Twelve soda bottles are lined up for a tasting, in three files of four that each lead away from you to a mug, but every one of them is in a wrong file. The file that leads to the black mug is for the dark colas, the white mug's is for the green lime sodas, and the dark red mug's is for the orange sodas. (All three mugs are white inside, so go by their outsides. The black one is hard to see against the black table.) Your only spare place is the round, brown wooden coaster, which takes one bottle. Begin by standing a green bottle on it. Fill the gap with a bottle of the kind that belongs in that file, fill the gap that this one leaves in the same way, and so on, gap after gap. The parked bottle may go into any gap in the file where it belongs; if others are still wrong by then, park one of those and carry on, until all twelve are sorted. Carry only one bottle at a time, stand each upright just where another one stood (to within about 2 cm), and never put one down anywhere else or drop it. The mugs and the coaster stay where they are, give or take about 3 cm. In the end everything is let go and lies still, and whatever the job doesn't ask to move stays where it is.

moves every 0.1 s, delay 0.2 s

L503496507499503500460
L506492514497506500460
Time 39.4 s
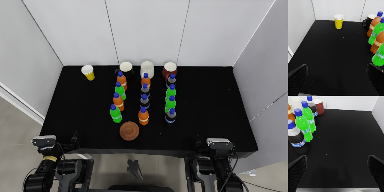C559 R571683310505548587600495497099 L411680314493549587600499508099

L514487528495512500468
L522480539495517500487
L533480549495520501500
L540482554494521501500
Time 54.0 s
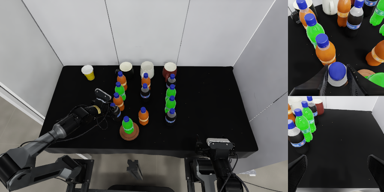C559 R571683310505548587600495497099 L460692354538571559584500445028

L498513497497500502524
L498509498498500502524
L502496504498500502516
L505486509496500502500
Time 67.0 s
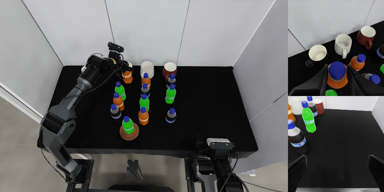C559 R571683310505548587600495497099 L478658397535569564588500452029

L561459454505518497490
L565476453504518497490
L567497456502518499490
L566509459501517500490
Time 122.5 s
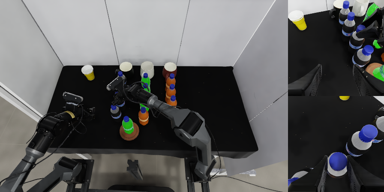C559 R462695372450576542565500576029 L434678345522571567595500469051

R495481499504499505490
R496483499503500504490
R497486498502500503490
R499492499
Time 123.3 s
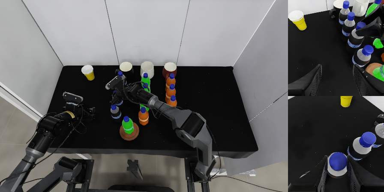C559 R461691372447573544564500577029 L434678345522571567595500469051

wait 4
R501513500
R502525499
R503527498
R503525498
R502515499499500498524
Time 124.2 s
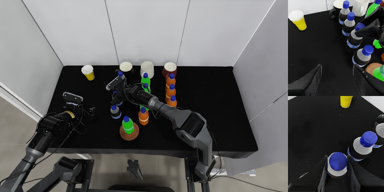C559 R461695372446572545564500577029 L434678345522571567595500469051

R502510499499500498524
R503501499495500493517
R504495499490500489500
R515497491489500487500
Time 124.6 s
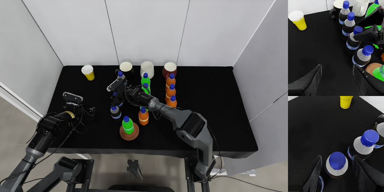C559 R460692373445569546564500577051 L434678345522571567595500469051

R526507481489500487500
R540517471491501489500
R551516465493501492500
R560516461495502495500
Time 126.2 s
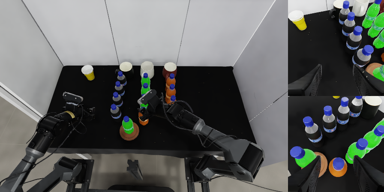C559 R498681348447569550568500573052 L434678345522571567595500469051

R502514497496500497500
R502510498497500497500
R501506499
R501503500
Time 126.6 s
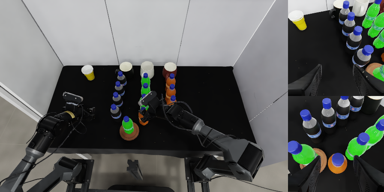C559 R499685347449571548568500573052 L434678345522571567595500469051

hold
hold
hold
hold
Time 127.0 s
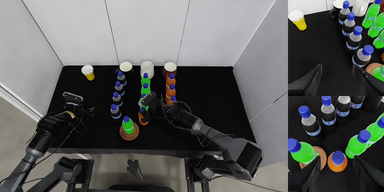C559 R499686347450573547568500573052 L434678345522571567595500469051

R496510503
R493521507
R491526508
R491524508
R494513506502501502485
R496504504502501502485
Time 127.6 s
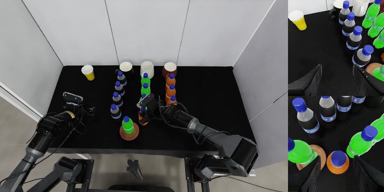C559 R497694348451574546568500573052 L434678345522571567595500469051

R498498503502501502492
R498497502
R498498501
R498498501
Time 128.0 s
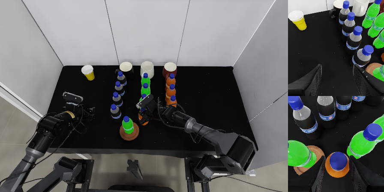C559 R497695349451573546569500573037 L434678345522571567595500469051

R498499501
R499499500
R500496500500500500475
R500494500500500500475
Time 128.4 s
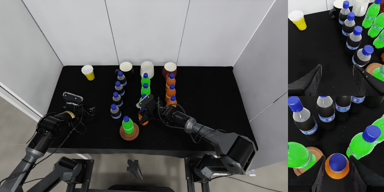C559 R497695350450572548569500572037 L434678345522571567595500469051

R506480499499501500484
R511467499499502499484
R527462498499505500484
R541460500501509502490
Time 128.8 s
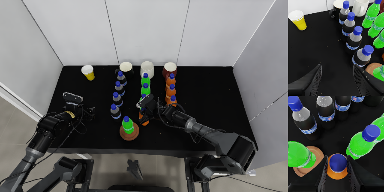C559 R499694349453575546569500572029 L434678345522571567595500469051

R555470500502513503490
R564482498503516503490
R563497497503517502490
R559507497503517502490
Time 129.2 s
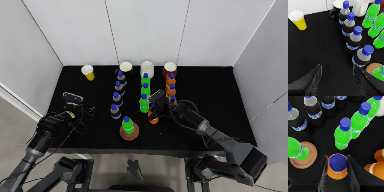C559 R515686349459575552579500562029 L434678345522571567595500469051

R543511499503514503490
R529512502505510503490
R512502505506505504490
R503492506506502504490
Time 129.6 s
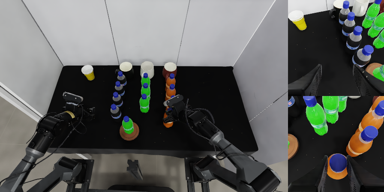C559 R532694346469577556588500548029 L434678345522571567595500469051

R500488505505501503490
R499488504504500502490
R499489504504500502490
R499488504504500502490
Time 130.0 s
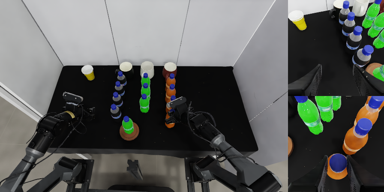C559 R534694347469575558589500546029 L434678345522571567595500469051

R499489503504500502490
R498491503504500502490
R498493503503500502490
R499495502
R500497501
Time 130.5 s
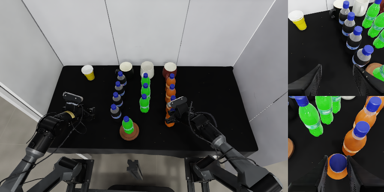C559 R533693347468573561589500546029 L434678345522571567595500469051

R500499500
hold
hold
hold
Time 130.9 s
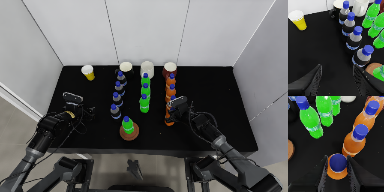C559 R533692348468572561589500546029 L434678345522571567595500469051

R500509500
R501517499
R501519498
R501517497498500498490
R501511498498500498525
R501509498497500498525
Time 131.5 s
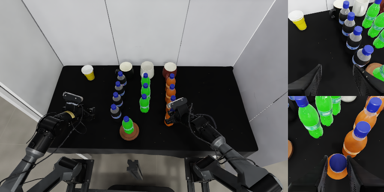C559 R533695348467571563589500546029 L434678345522571567595500469051

R500495501497500498517
R500482503496500498500
R493479504494498497500
R487483502493496496500
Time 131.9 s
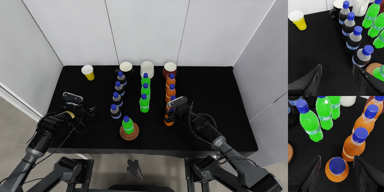C559 R532688350466568566589500546052 L434678345522571567595500469051

R472493495492491495500
R459500488492486495500
R446507480493481495500
R438511475493478495500
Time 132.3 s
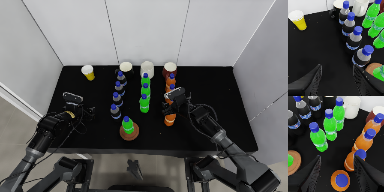C559 R524678352461567563585500553052 L434678345522571567595500469051

R433516470494477495500
R431518467494477495500
R434521467495479495500
R437522469496480495500
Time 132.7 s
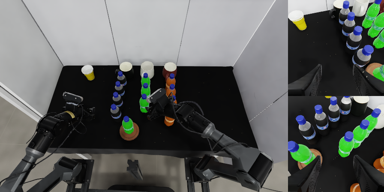C559 R501677344447569550568500573052 L434678345522571567595500469051

R449521473497484495500
R459520477497488495500
R477518485497493495500
R491517491497497495500
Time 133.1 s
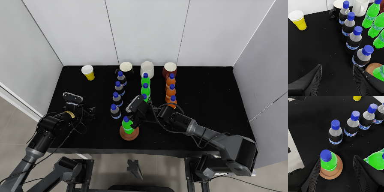C559 R482679336439569538553500585052 L434678345522571567595500469051

R499517495497499495500
R502516496497500495500
R502516496497500495500
R502517496497499495500
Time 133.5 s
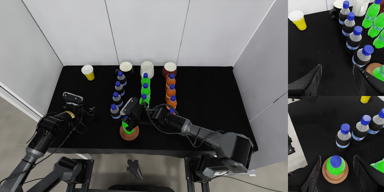C559 R479679335438569537550500586052 L434678345522571567595500469051

R502515496497500496500
R503512497498500496500
R503509498498500497500
R503505498
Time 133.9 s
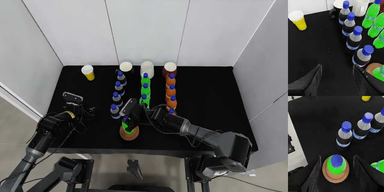C559 R479682335439571535550500587052 L434678345522571567595500469051

R502502499
hold
hold
hold
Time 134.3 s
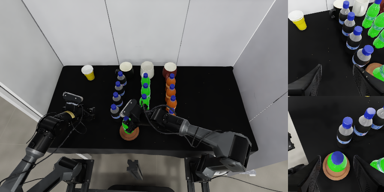C559 R479683334440572534550500586052 L434678345522571567595500469051

R496511503
R492522505
R489526506
R488524506
R491512505501500502484
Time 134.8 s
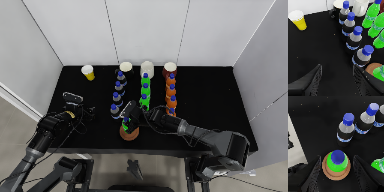C559 R478689335442574533550500587052 L434678345522571567595500469051

R494503504501500502484
R496498503502500502492
R497497502
R497497502
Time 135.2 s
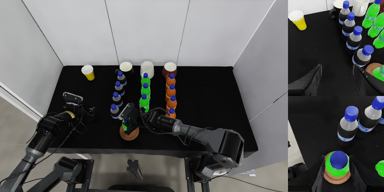C559 R477693335442574533550501587037 L434678345522571567595500469051

R498497502
R498498501
hold
R499496500500500501476
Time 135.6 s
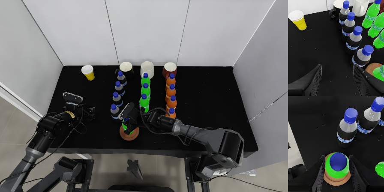C559 R476693336441573534550500586037 L434678345522571567595500469051

R500493500500500500476
R506480504500502501484
R512467509500504501484
R525468518501508502484
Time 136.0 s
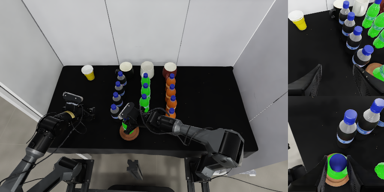C559 R476692336441573534550500586029 L434678345522571567595500469051

R536470527502512504490
R541482531503514505490
R542494531502514504490
R533505524502511503490
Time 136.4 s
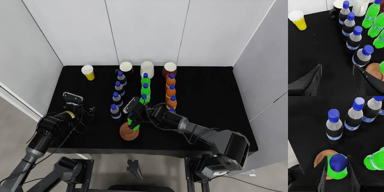C559 R487688343446574540560500580029 L434678345522571567595500469051

R521509519503508504490
R509500512504504505490
R501491508504502505490
R498486506504501504490
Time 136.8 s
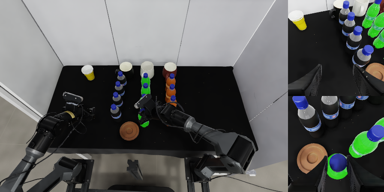C559 R497695348452576544568500573029 L434678345522571567595500469051

R498486505503501504490
R498486504503500504490
R498486504503500504490
R498487504503500504490
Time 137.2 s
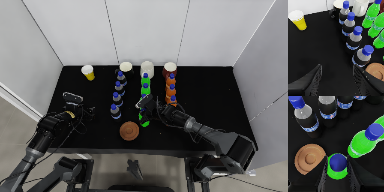C559 R497695348452575545568500573029 L434678345522571567595500469051

R497489503503500503490
R498492502
R498495501
R499497500
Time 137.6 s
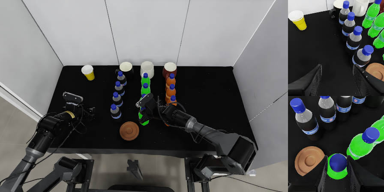C559 R497692349450573547568500573029 L434678345522571567595500469051

hold
hold
hold
hold
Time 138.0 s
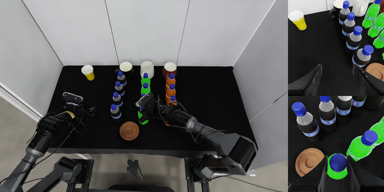C559 R496691350449572547568500573029 L434678345522571567595500469051

R501509499
R502517499
R503519498
R503518498498501499490
R502512499498501498524
R501508500499501499524
